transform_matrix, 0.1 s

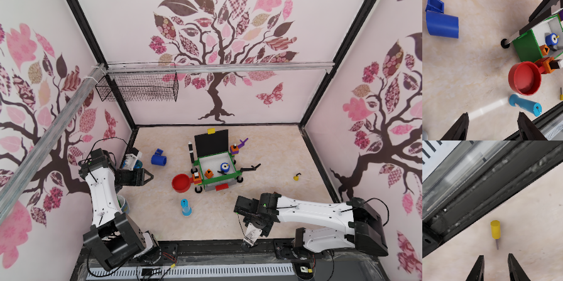R 73 -121 74, -1 0 -100, 59 81 -1, 30. L 252 335 205, 40 -46 -79, -24 -89 40, 54. Camera -125 60 888, 64 -1 -77, -3 -100 -1
right matrix: -0.809 0.587 -0.007 0.073 0.587 0.809 -0.002 -0.121 0.004 -0.005 -1.000 0.074; gripper: 0.030
left matrix: 0.885 -0.239 0.400 0.252 -0.029 -0.885 -0.464 0.335 0.466 0.399 -0.790 0.205; gripper: 0.054

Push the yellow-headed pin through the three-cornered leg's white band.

right matrix: -0.823 0.567 -0.007 0.073 0.567 0.823 -0.004 -0.119 0.003 -0.007 -1.000 0.055; gripper: 0.037
left matrix: 0.885 -0.241 0.400 0.252 -0.031 -0.885 -0.464 0.335 0.465 0.398 -0.791 0.205
